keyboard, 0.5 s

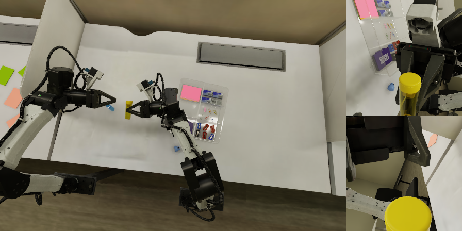R -176 677 172, -100 6 -5, 4 94 34, 23. L -240 649 205, 95 32 1, 31 -89 -34, 69. Camera 883, 0 98 21, 100 0 0

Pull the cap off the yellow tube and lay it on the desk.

R> x5 L> d46 f10 s1 i1 e1 x1
